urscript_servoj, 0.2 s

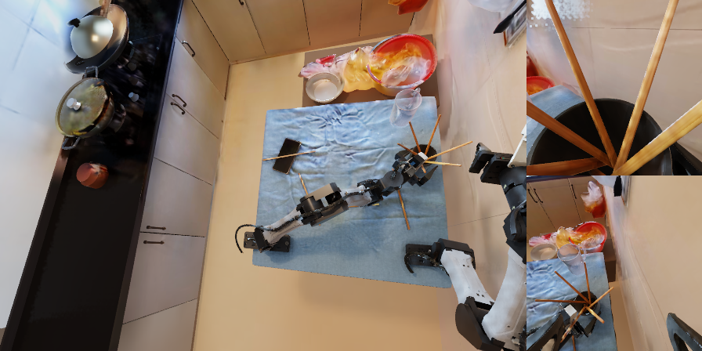R joints -9 54 84 -62 1 0, 248 -351 384, 83 -15 -54, -17 -99 1, 93. L joints -63 149 93 50 -14 -1, 336 -273 73, 64 -76 -9, -76 -65 0, 93. Camera 2 4 1060, 25 30 -92, 8 -95 -29
servoj([-0.1517, 0.9367, 1.4593, -1.0849, 0.0175, 0.0016]) # right
rq_move(0) # right
servoj([-1.1053, 2.5998, 1.6298, 0.8794, -0.2370, -0.0228]) # left
rq_move(0) # left

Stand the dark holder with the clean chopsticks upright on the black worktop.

servoj([-0.1511, 0.9288, 1.4578, -1.0704, 0.0172, 0.0118]) # right
servoj([-1.0974, 2.6091, 1.6461, 0.8258, -0.2374, -0.0262]) # left
